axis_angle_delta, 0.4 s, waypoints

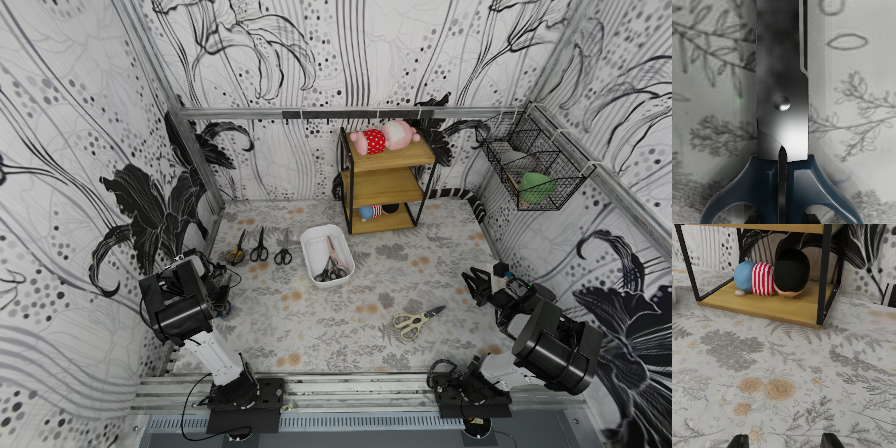R 293 -362 133, 87 47 -16, 48 -88 -2, 35. L 246 447 17, -5 -2 -100, 1 -100 2, 16. Camera -128 62 893, 64 -1 -77, -1 -100 -1

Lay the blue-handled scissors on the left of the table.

right position: 0.0 0.0 0.0; rotation: 0.69 0.72 -0.01 0.1; gripper: 3.6
left position: 0.3 0.5 0.1; rotation: 0.65 -0.73 -0.19 2.1; gripper: 0.0
